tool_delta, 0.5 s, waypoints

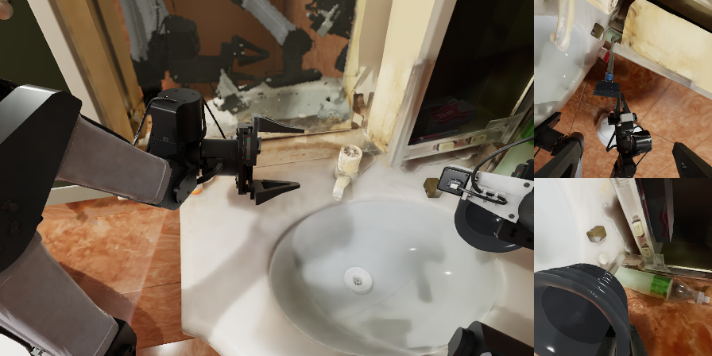R 346 361 297, 28 57 77, 24 -82 52, 11. L 41 370 372, 99 11 9, 5 -85 52, 85. Camera 543, 0 74 67, 100 0 0

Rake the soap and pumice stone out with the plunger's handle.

R497501500499499499489 L500500500500500500501
